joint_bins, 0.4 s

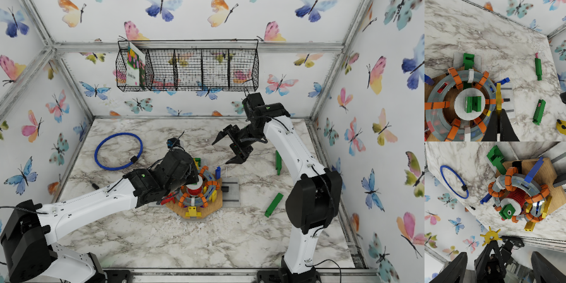R joints 16 108 107 -74 -38 60, 351 -93 244, 3 66 -75, -62 -58 -53, 77. L joints -52 86 66 -22 -18 -52, 306 6 209, 69 -35 -63, -5 -89 44, 5. Camera -122 -60 883, 63 0 -78, 0 -100 0

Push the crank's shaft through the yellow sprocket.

113 118 106 132 148 144 210 123 145 144 108 131 154 0
